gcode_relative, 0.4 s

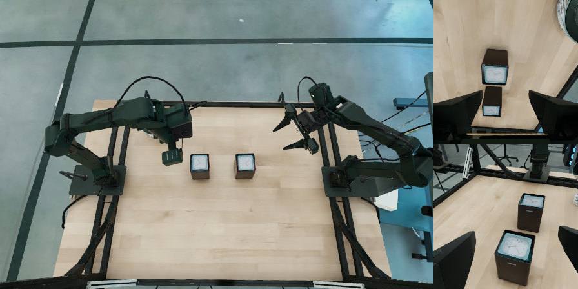R 84 -188 249, -37 86 -34, 92 40 0, 69. L 68 164 232, 6 -28 -96, 99 15 2, 71. Camera -302 38 1056, 41 -1 -91, 0 -100 1

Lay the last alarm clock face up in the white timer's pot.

T1 G91 G1 X0.0 Y0.0 Z0.0 A0.0 B0.0 C0.0 S69.5
T2 G91 G1 X0.0 Y12.0 Z12.7 A-2.6 B-0.3 C0.5 S70.0
